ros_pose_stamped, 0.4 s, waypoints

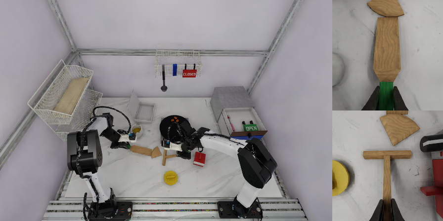R 257 -24 60, 4 36 -93, 99 -11 0, 11. L 310 267 55, -6 -50 -86, -99 10 1, 17. Camera -126 54 890, 65 -1 -76, 0 -100 1
right_pose: {position: {x: 0.2575, y: -0.0242, z: 0.0601}, orientation: {x: -0.732, y: -0.655, z: -0.139, w: 0.125}}
right_gripper: {position: 0.0115}
left_pose: {position: {x: 0.3101, y: 0.2671, z: 0.0554}, orientation: {x: 0.649, y: -0.715, z: 0.171, w: 0.196}}
left_gripper: {position: 0.0174}

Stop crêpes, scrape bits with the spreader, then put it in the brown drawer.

right_pose: {position: {x: 0.2574, y: -0.0241, z: 0.0602}, orientation: {x: -0.732, y: -0.656, z: -0.139, w: 0.124}}
right_gripper: {position: 0.0000}
left_pose: {position: {x: 0.3138, y: 0.2624, z: 0.0535}, orientation: {x: 0.643, y: -0.718, z: 0.178, w: 0.197}}
left_gripper: {position: 0.0000}
